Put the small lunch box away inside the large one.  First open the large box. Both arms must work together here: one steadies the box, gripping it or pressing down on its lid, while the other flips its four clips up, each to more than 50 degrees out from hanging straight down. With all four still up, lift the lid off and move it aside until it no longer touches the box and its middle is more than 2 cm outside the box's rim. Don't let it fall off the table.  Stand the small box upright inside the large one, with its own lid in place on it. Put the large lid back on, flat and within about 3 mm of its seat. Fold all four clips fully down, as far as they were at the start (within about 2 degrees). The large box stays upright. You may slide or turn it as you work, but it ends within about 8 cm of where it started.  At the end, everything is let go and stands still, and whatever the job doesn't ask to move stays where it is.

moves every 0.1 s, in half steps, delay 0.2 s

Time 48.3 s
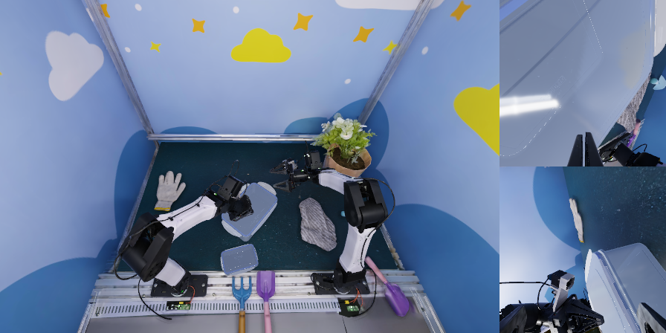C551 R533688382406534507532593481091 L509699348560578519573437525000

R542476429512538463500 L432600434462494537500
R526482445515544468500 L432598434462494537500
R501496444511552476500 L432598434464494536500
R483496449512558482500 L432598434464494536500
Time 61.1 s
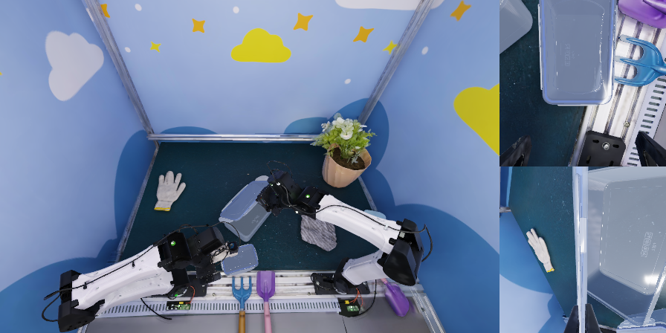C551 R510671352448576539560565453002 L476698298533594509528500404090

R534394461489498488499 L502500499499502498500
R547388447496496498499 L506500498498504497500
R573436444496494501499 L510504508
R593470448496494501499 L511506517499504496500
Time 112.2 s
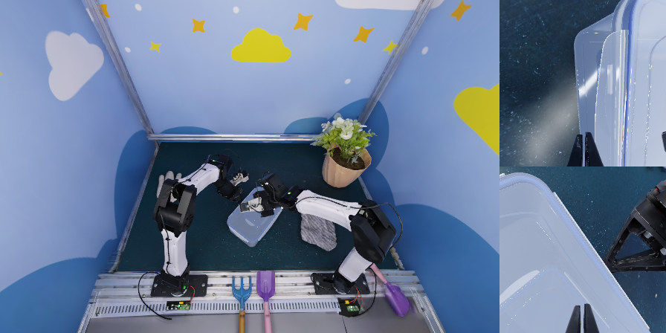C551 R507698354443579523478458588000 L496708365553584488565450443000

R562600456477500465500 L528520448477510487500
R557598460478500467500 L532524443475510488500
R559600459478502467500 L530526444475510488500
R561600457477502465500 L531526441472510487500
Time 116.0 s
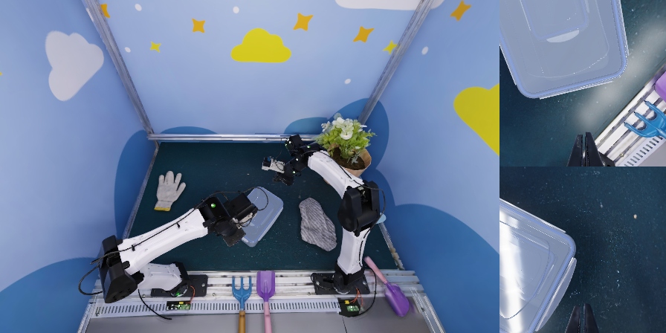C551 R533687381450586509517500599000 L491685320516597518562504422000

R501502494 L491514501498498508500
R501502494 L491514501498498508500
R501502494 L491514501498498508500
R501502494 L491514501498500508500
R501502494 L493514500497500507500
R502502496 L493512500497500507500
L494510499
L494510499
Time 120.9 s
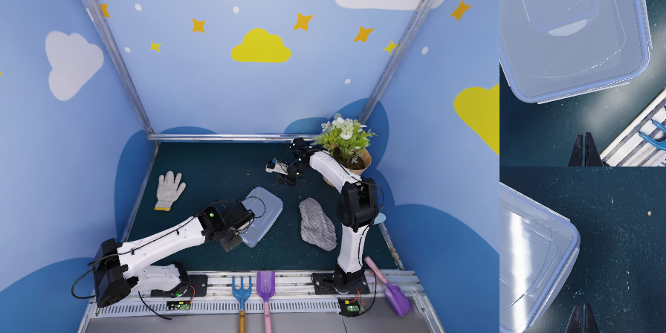C551 R535687380445584503512505599000 L489690320514596522561509422000

R502500506498506494500 L508478502497498495500
R498500511 L511482505499498491500
R496502512 L512486504502498492500
R495502511 L512486504502498492500
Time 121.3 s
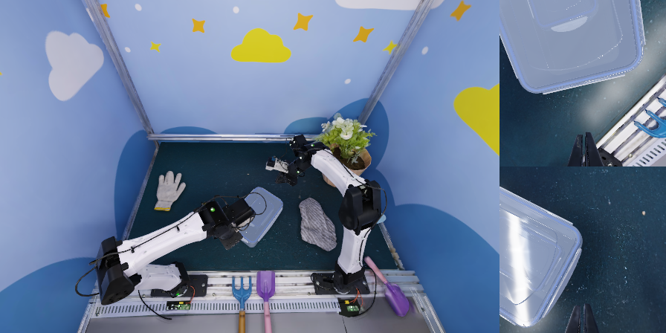C551 R535686379447585503514506599000 L488688319511597520562509422000

R495502511 L514486503502500492500
R496502512 L513486501501500490500
R496500512 L513486501501500490500
R496502512 L513486501501500490500
R495502511 L513486501502500492500
R495502511 L513486501502500492500
R495502511 L512486504502500492500
R496502512 L512486504502500492500
R496502512 L512486504502500492500
R495502511 L512486504502500492500
R495502511 L512486504502500492500
R495502511 L511486502502500492500
R495502511 L508490502
R496502512 L504494502
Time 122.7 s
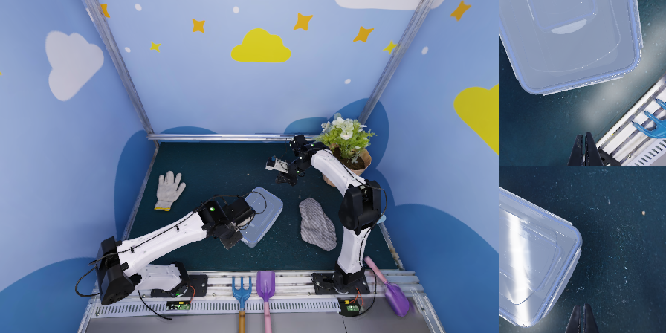C551 R535686379447585503515506599000 L489687319513597520562508422000

R497502509 L501496502
R497506507
R497510502
R497510502
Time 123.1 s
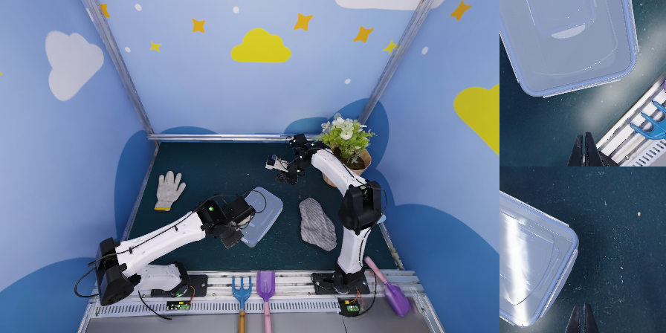C551 R535685380447585504516505599000 L489687320515597520562507422000

R497510502
R497510502
R495508503
R497508502
R497508502
R498508504
R498508504
R513504491502506496540 L487500492493504500540
R531500477504512492540 L476498485487506499540
R557496441504520488540 L456494488488510496540
R574476417506526487540 L446492490487512494540
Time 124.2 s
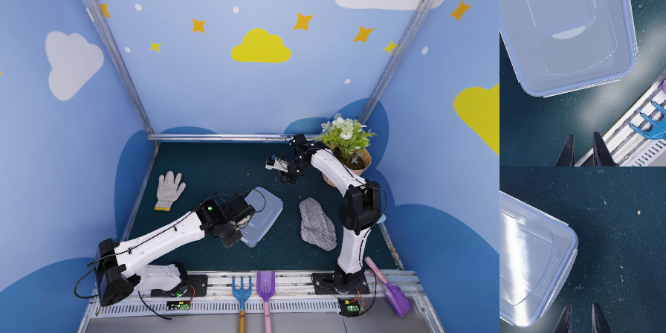C551 R537688379449586504517506598038 L489686320517597519563504423039

R584464399504528488540 L439494495490514492540
R588468391501530487526 L439500495490516492524
R590480390496532486510 L441504494492518491508
R589492388493532486500 L443506494493520490500
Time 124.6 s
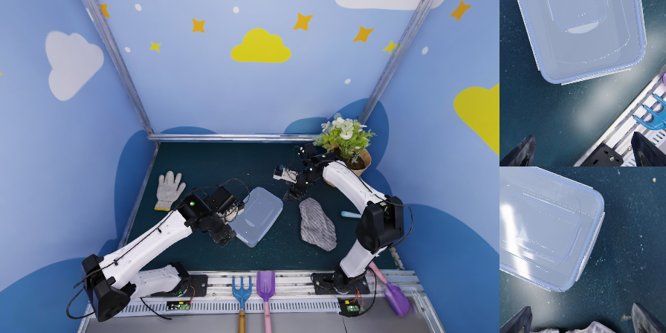C551 R547683363455589511528503596087 L480681323524595518564499423088

R577494406495528489500 L445504496498520489500
R565496421496524491500 L447504497502520489500
R547498445498518494500 L456504498503518491500
R535502462497514495500 L463506498504518492500
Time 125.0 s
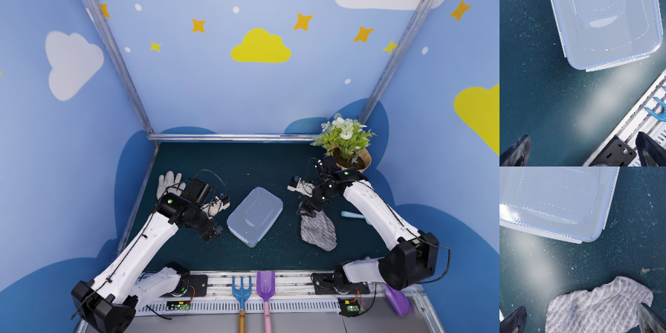C551 R559680347461591516541502591090 L469679326530593521564497423090

R518504483499508498500 L474508498504516495500
R508504497 L483512497501514497500
R503504501 L494514494497512499500
R503504501 L498518494496508501500
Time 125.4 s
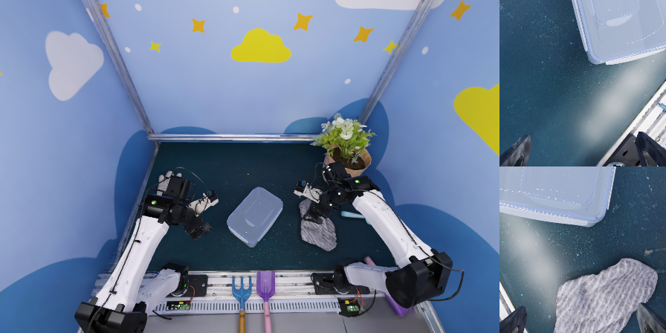C551 R562679343463591517545502589090 L462677329533591527563501422090

R506504501 L503518491493506500500
R506504501 L503518491493506500500
R506504501 L503518491493504500500
R503504501 L503518491492504498500
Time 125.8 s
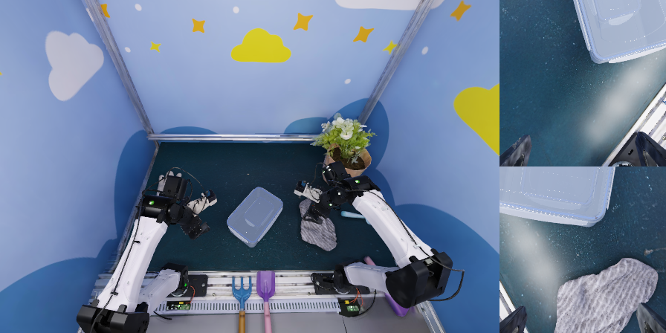C551 R562679343463591517545502589090 L461677329533590527561502421090

R503504501 L503518491492504498500
R503504501 L503518491492504498500
R506504501 L505518489492504498500
R506504501 L505518489492504498500
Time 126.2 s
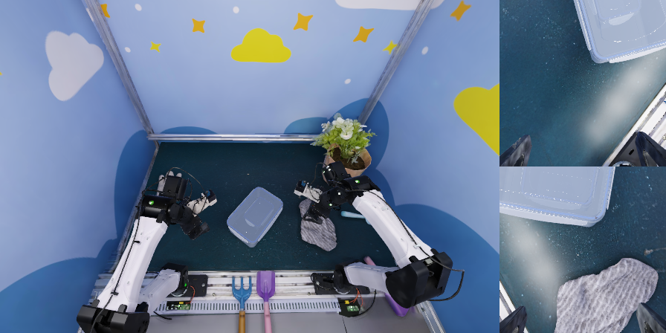C551 R562679343463591517545502589090 L461677329533590527561502421090

R504504502 L505518489492504498500
R503504501 L505518489492504498500
R503504501 L505518489492504498500
R503504501 L505518489492504498500
R503504501 L504514492493504500500
R504504502 L504510495
R503504501 L502506496
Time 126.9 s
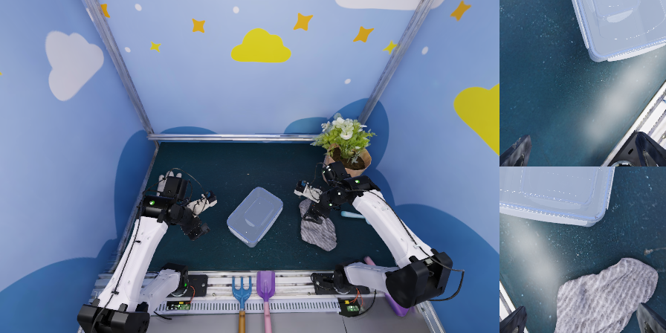C551 R562679343463591517546502589090 L461679329533591525560500420090

R503504501 L502504496
R503504501 L502504496
R503504501 L502504496
R503504501 L501504497
R503504501 L501504497
R503504501 L501504497
L502504496
L502504496
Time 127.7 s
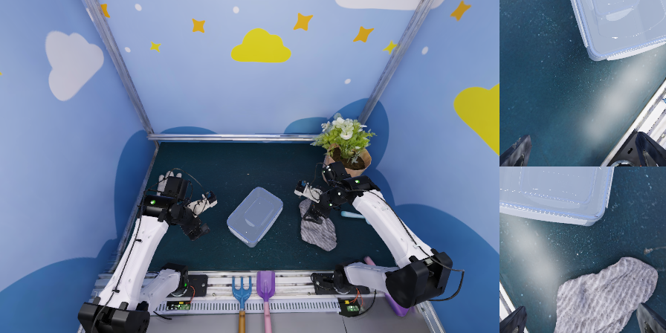C551 R562679343463591517546502589090 L461679329533591525560500420090

hold
hold
hold
hold
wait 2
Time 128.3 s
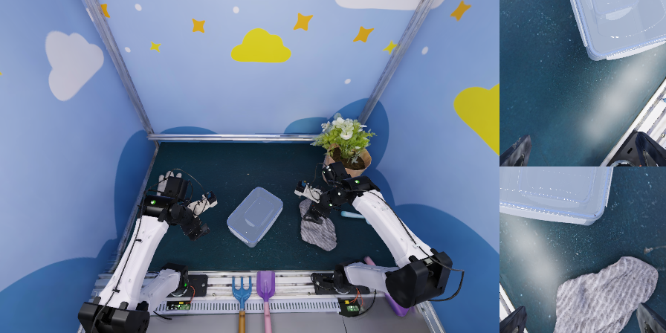C551 R562680343463591517546502589090 L461679328533591524560500420090

hold
hold
hold
hold
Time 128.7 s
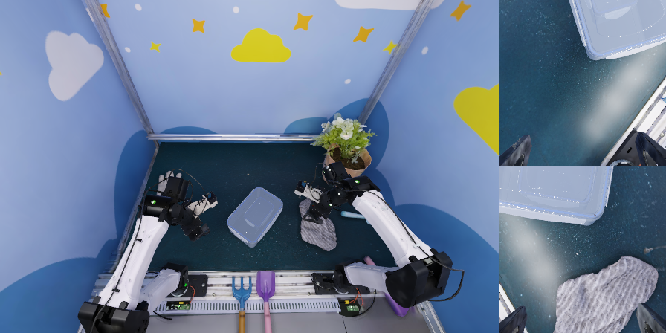C551 R562680343463591517546502589090 L461680328533591524560499420090

hold
hold
hold
hold
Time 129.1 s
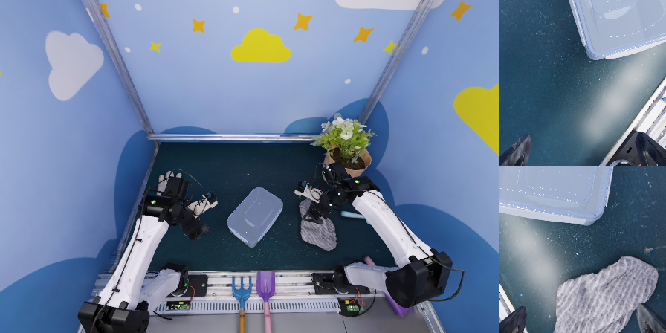C551 R562680343463591517546502589090 L461680328533591524560499420090

done
